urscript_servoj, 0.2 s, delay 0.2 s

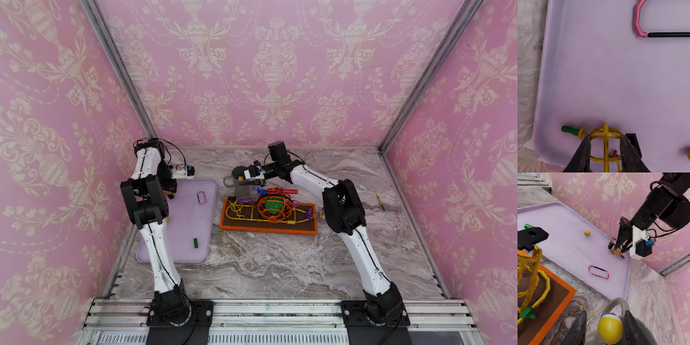R joints 32 144 118 -11 -63 -67, 440 128 140, -14 95 -28, 82 27 51, 35. L joints 17 140 125 -73 5 89, 463 429 51, 4 -6 -100, -95 -31 -2, 28. Camera -120 58 882, 63 0 -78, 0 -100 0
servoj([0.5518, 2.5158, 2.0660, -0.1986, -1.1037, -1.1646]) # right
rq_move(160) # right
servoj([0.2981, 2.4514, 2.1818, -1.2821, 0.0825, 1.5465]) # left
rq_move(180) # left

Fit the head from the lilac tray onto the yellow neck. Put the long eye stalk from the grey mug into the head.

servoj([0.5446, 2.5493, 2.1602, -0.3243, -1.1115, -1.2276]) # right
rq_move(158) # right
servoj([0.3081, 2.4528, 2.1883, -1.2872, 0.0809, 1.5473]) # left
rq_move(183) # left
